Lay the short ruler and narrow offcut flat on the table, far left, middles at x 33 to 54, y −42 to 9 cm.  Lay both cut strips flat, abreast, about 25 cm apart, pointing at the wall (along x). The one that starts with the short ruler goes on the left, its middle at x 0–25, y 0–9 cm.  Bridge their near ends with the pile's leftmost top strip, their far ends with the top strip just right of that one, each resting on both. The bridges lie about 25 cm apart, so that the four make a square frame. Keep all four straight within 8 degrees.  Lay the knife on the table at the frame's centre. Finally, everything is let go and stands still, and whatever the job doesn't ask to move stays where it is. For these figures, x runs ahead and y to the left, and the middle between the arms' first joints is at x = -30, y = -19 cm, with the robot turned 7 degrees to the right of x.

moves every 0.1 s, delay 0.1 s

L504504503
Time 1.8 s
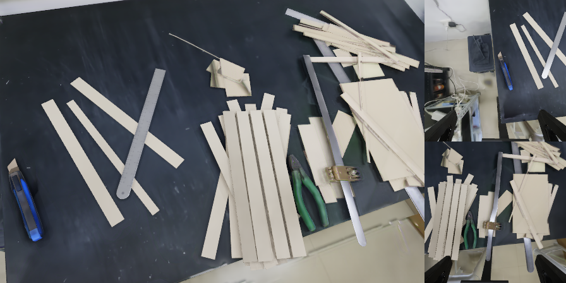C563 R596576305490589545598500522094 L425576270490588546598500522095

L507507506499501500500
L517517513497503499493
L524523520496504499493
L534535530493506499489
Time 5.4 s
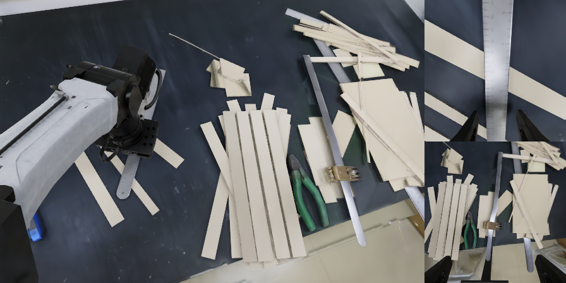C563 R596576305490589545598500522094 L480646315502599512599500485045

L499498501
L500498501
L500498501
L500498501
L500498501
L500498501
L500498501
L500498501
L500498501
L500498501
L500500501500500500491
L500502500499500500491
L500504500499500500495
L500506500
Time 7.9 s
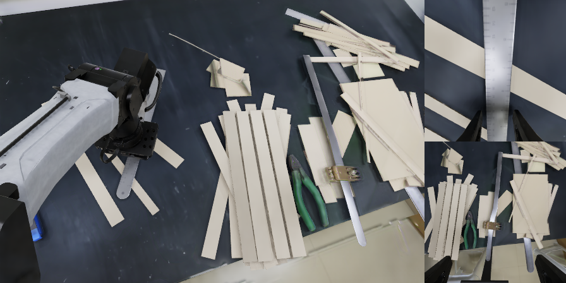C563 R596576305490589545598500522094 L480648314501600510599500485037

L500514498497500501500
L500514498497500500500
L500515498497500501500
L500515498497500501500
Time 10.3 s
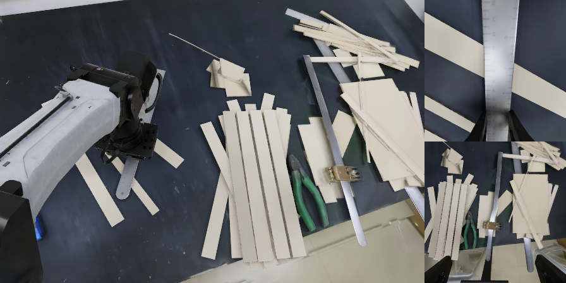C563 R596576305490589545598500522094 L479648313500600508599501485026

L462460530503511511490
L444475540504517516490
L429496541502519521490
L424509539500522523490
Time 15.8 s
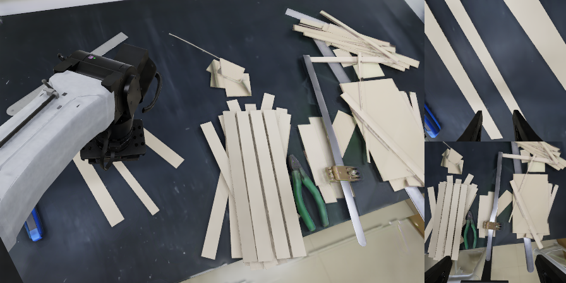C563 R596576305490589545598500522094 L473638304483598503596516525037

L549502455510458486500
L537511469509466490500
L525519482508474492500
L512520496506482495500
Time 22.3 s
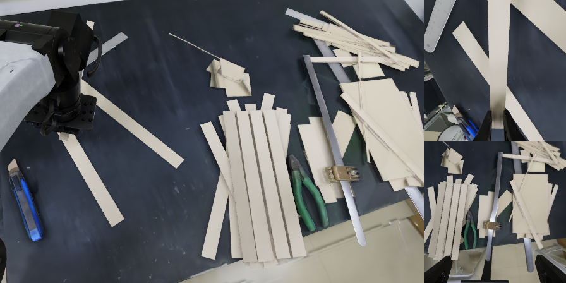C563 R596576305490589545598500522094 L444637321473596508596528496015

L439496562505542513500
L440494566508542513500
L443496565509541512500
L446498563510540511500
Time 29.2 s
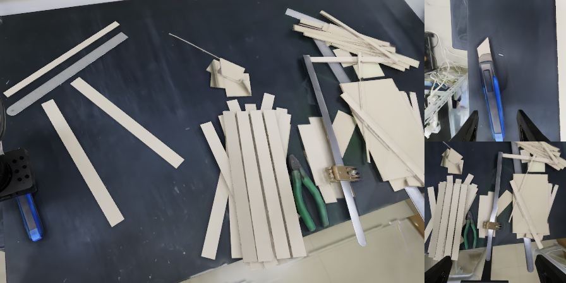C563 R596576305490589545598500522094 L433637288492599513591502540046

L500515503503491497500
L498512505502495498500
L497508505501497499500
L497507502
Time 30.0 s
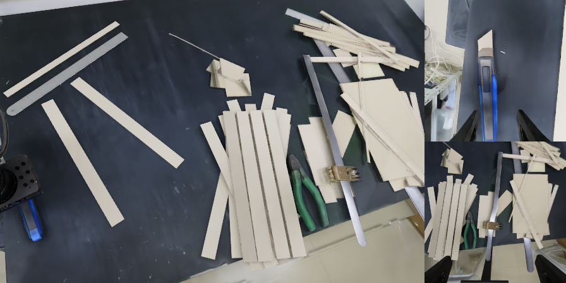C563 R596576305490589545598500522094 L434640288494598518587497550046

L498508498
L499507498
L500505498
L501502499
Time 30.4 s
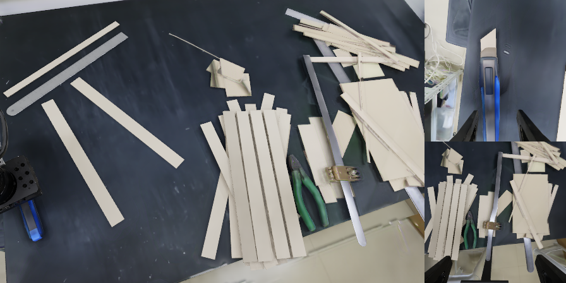C563 R596576305490589545598500522094 L434642288494599516586497550046

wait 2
L499502498
L497504497
L497503497499500500500
L497504498498501500500
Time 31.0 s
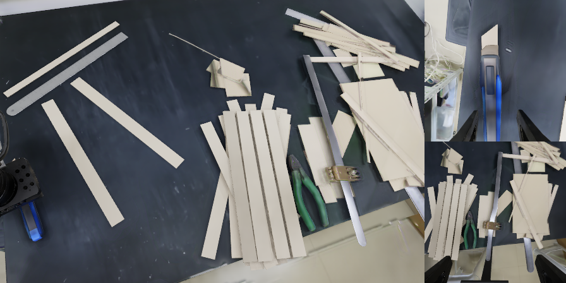C563 R596576305490589545598500522094 L434643287494599515586497551046

L499506499
L499507498497501500500
L499508498497501500500
L500508498497501500500
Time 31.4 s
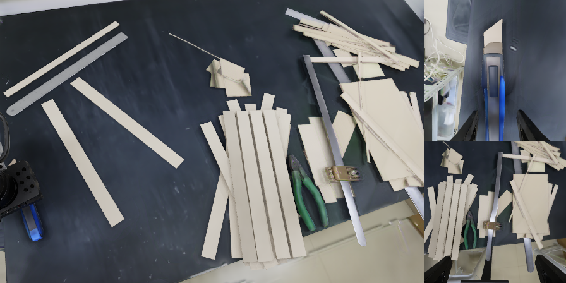C563 R596576305490589545598500522094 L433645286494599513586498551046

L499508498497501500500
L499506499
L499504499498501500500
L499503499
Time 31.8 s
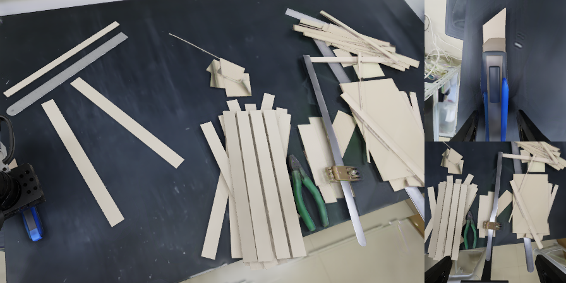C563 R596576305490589545598500522094 L433648285495599510586499551046

L499503499498500500500
L499503499
L499504499
L499503499499500500500
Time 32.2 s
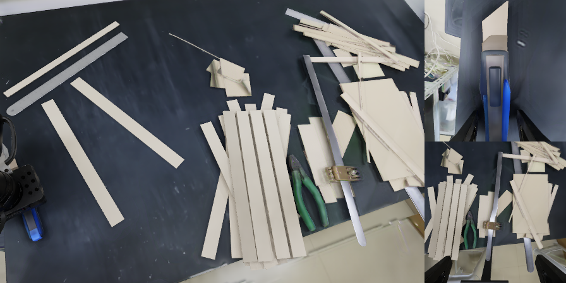C563 R596576305490589545598500522094 L434649285495600508586500550046

L500500500500500500500
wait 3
L500500500500500500468
L500500500500500500468
L500500500500500500482
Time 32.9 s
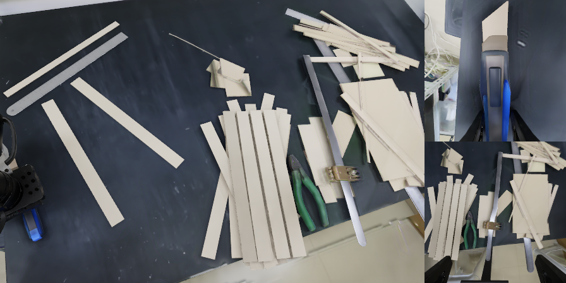C563 R596576305490589545598500522094 L433649285495600508586500550029

L500500499500500500490
L500500499500500500490
L500500499500500500490
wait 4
L500494500
L500489499
L504474502
L508458504
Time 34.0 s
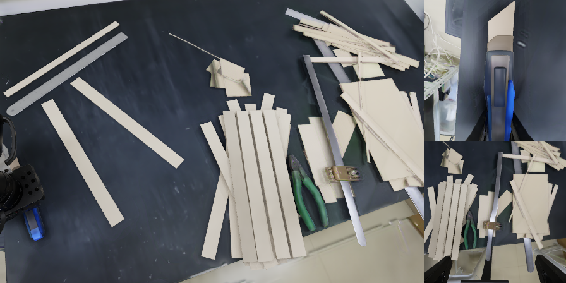C563 R596576305490589545598500522094 L433649285495600508586500550025

L531457515501498500490
L552461527503496501490
L572473532502495501490
L576484530500492501490
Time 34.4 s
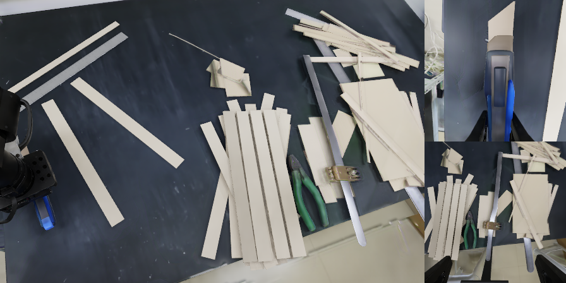C563 R596576305490589545598500522094 L444640290496600508587499550025

L570497528498489501490
L565502526498487502490
L544511519499488503490
L525519513500490503490
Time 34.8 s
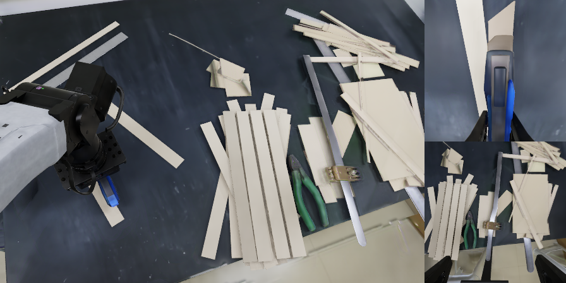C563 R596576305490589545598500522094 L469641299497600507585499552025

L507519505500492503490
L498516507502494503490
L498510506503497502490
L498506506503498502490
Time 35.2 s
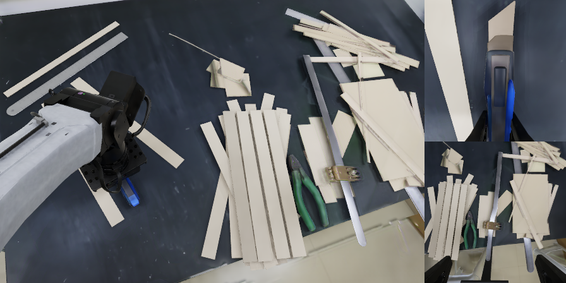C563 R596576305490589545598500522094 L474647300496600504582501557025

L498503506502498502490
L498501505502499502490
L498500504501499503490
L498500503
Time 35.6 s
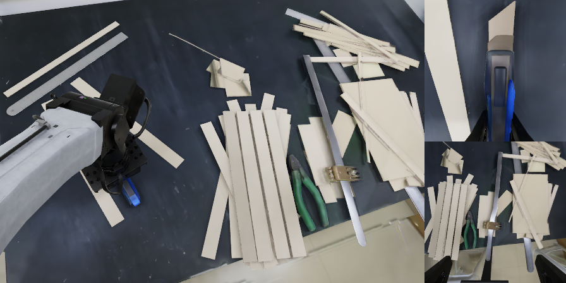C563 R596576305490589545598500522094 L474649301496600506582500558025

L497500503
L498500503
L498499503500499502519
L500499503500499501519
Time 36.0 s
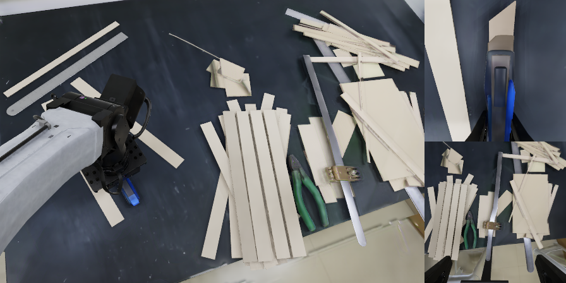C563 R596576305490589545598500522094 L473649301494600506581501558027

L500498502500500501514
hold
hold
hold
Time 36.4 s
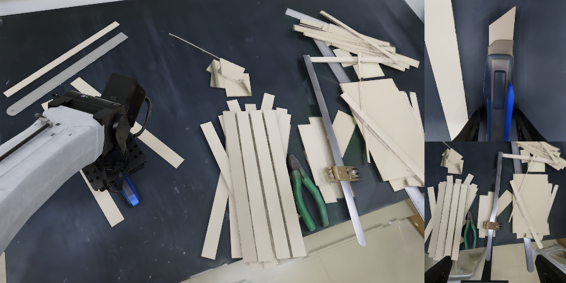C563 R596576305490589545598500522094 L473649302493600507581502559042

hold
hold
hold
hold
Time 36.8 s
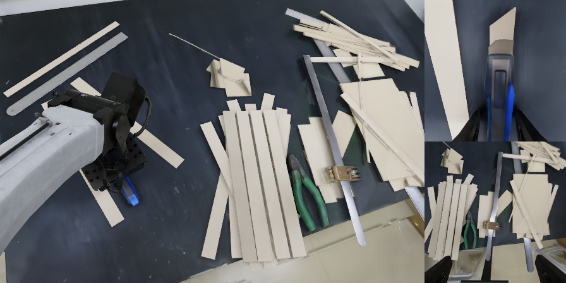C563 R596576305490589545598500522094 L473649301493600506581502559042

hold
L501495500
L500489501
L500474501
L500461501
L512460517501493499500
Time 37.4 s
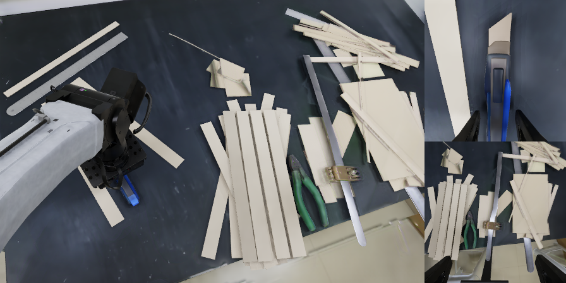C563 R596576305490589545598500522094 L473645302493600506581502559042

L522463532502485499500
L530483545501479499500
L534509543497476500500
L523530524493480501500
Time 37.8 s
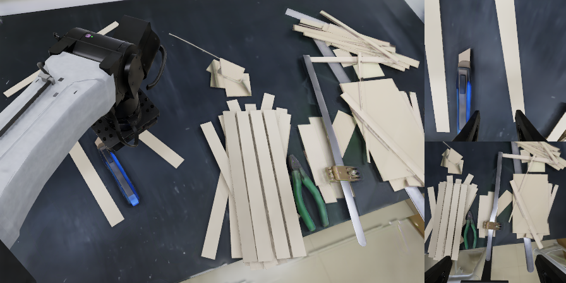C563 R596576305490589545598500522094 L481633319495599514573494568042

L512537509493485501500
L501527496494490502500
L500516499498494501500
L500508503500497500500
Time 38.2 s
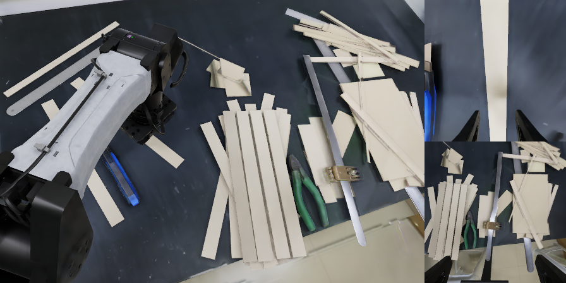C563 R596576305490589545598500522094 L485644323492599507563500577042

L500507503
L501507503
L501506503
L501505502
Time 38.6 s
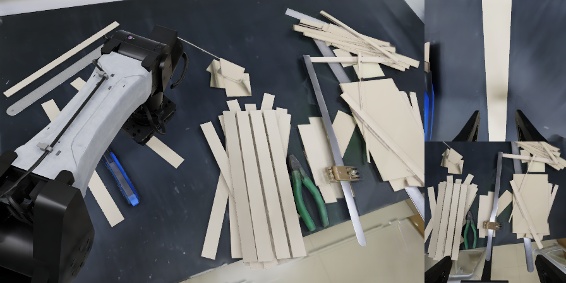C563 R596576305490589545598500522094 L485645323492600506562500578042

L501505503
L501504503
L501504503
L501503502
L501502502
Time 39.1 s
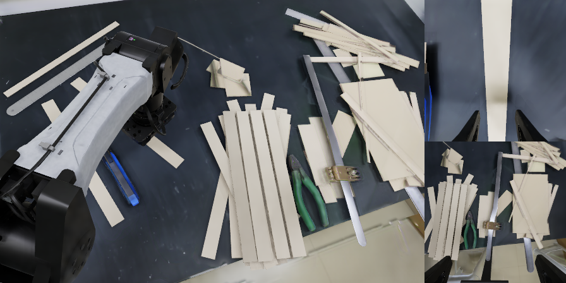C563 R596576305490589545598500522094 L486645324492600506562500578042

hold
hold
hold
hold
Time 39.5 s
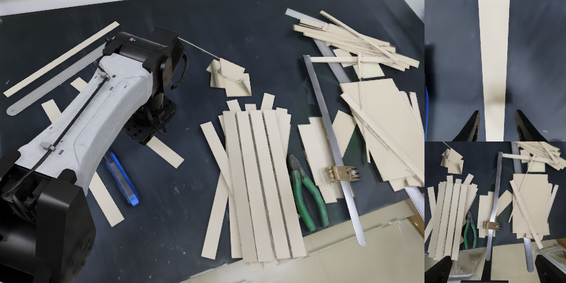C563 R596576305490589545598500522094 L486646324492599507562499579042

hold
L499503499
L499505498
L499507498498500501500
L499508496
L499507496
L498505496
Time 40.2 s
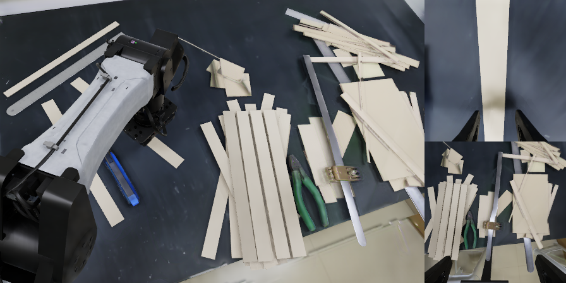C563 R596576305490589545598500522094 L486648324492599506562500579042

L498504496498500501500
L498505496
L498506495
L498507495497500501500
L498507495497500501500
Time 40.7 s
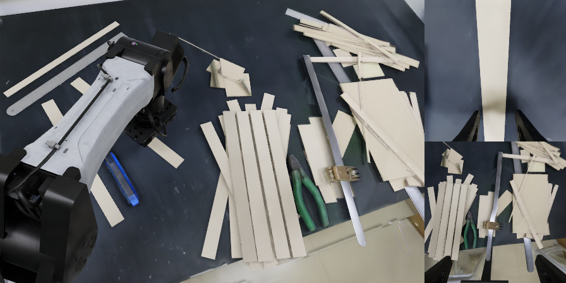C563 R596576305490589545598500522094 L486648324492600506562500579042

L498508495497500501500
L498507495497500501500
L500500500500500500500
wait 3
L500500500500500500477
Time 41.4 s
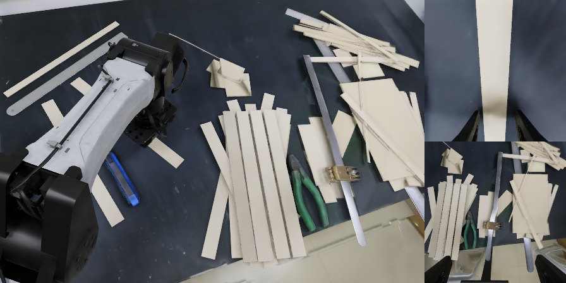C563 R596576305490589545598500522094 L486649324492600506562501579042

L500500500500500500477
L500500500500500500487
L500500500500500500495
L500500500500500500495
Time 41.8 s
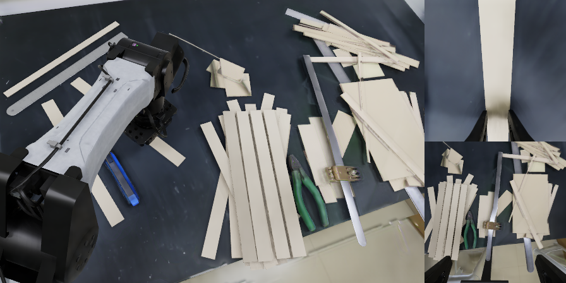C563 R596576305490589545598500522094 L486649324492600506562501579026

L500500500500500500495
L500500500500500500505
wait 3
L500495499
L499490498
L496478493500501500500
L493465488500502500500
L479464471500508500500
L467462455501514500500
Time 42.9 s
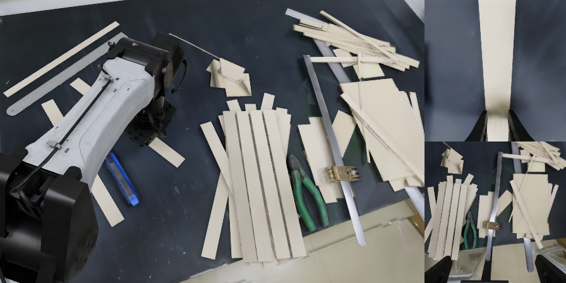C563 R596576305490589545598500522094 L485649322491600504562502578026

L455464446502519499500
L452468456507522497500
L453477459508525496500
L455485457507527496500
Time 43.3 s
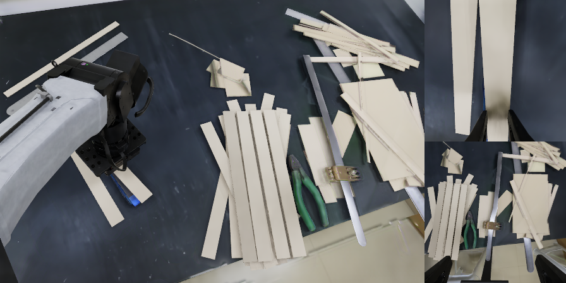C563 R596576305490589545598500522094 L470642302490600500573507568026

L456488455507528496500
L457487455507529496500
L460492458507528497500
L463498461507527497500
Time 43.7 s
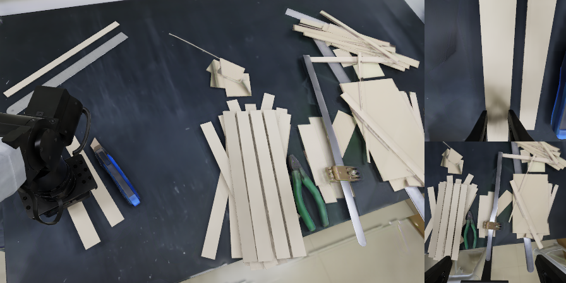C563 R596576305490589545598500522094 L453641284493600502586505551026

L478510476506522498500
L490518489505516498500
L500517502506511498500
L503513507506508498500
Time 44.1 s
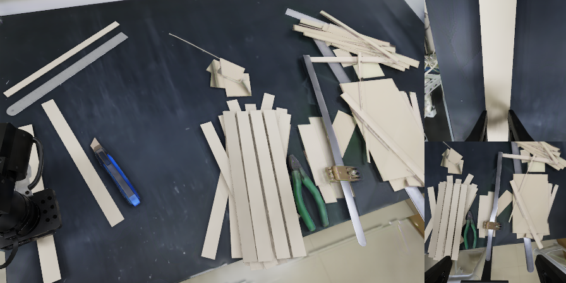C563 R596576305490589545598500522094 L444645274495600503593504537026

L504509506505505498500
L504507504503504498500
L504504501502503498500
L504502500502502498500
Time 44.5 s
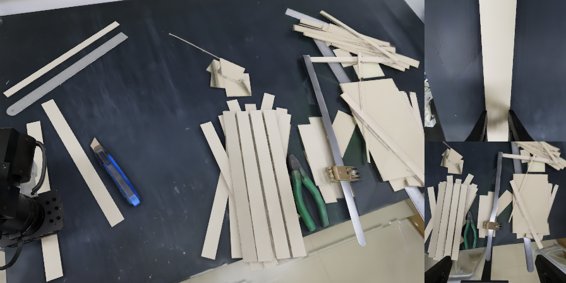C563 R596576305490589545598500522094 L444648275495600507594503533026

L504501499502502498500
L503501498501502498500
L503501498501502498500
L503500499
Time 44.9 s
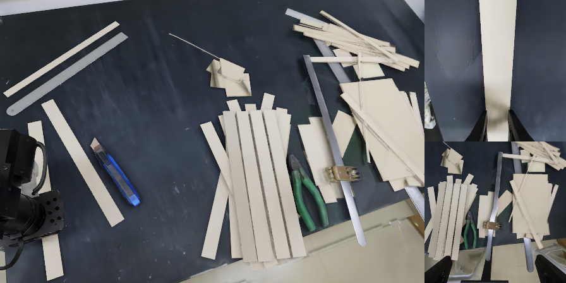C563 R596576305490589545598500522094 L444648276495600508594502533026

L503499499501501498514
L502498499501501499513
L501497499501500499509
L501497500
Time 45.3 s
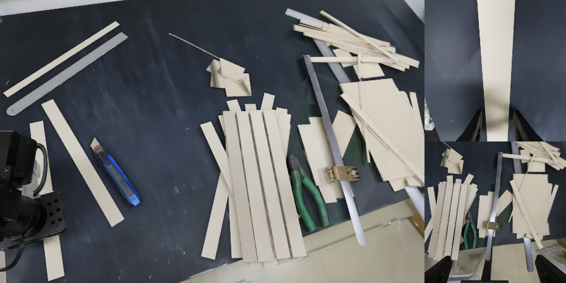C563 R596576305490589545598500522094 L445649275496600508595501532037

L500497500
L500498501
L499498500
hold
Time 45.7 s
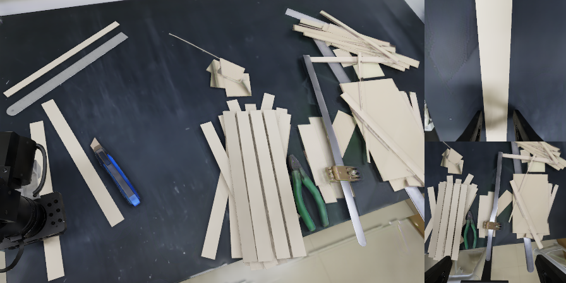C563 R596576305490589545598500522094 L445649275497600509595500532037

hold
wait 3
L500494500
L500489500
L501474505
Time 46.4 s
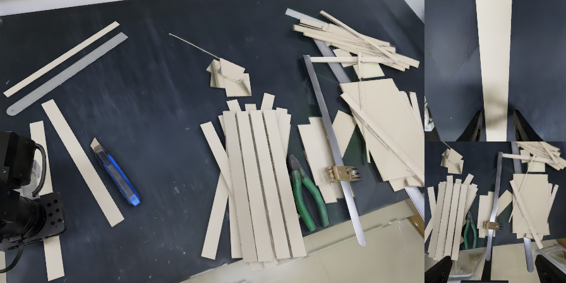C563 R596576305490589545598500522094 L445648275497600509595500532037

L503460511500498500500
L509463538502491500500
L515474556502484500500
L520493566500479499494
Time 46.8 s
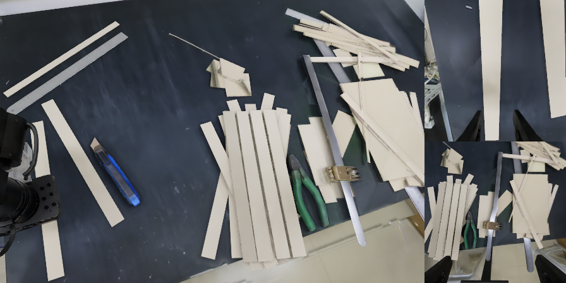C563 R596576305490589545598500522094 L446637283497599512594499535037

L520508567497476499494
L513520550496478500495
L508525537497482501500
L503526517497488502500
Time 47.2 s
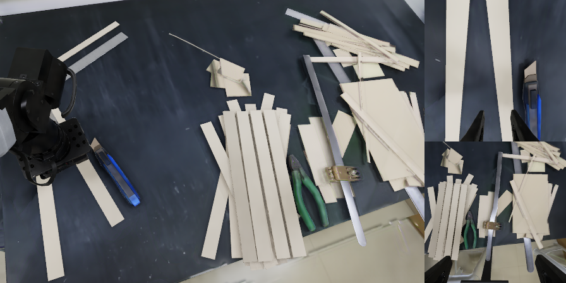C563 R596576305490589545598500522094 L453638304497599513586496551032

L500524509498492502500
L499518507500495502500
L499515507501497502500
L499514505
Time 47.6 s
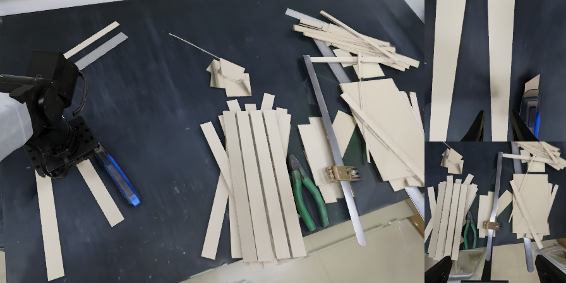C563 R596576305490589545598500522094 L454642306496599511581497558031

L499514502498499503500
L499513501498499503500
L499513501497500503500
L499513501498500502500
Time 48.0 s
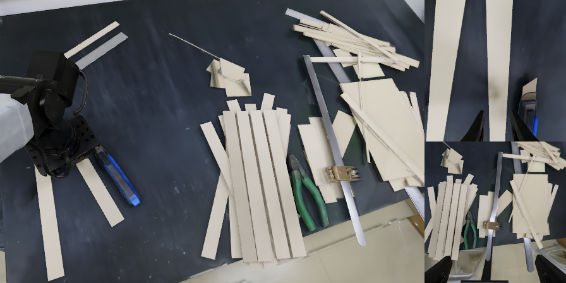C563 R596576305490589545598500522094 L454643307496599512581496559031

L498513501497500502500
L499510501
L499505502
L500499503
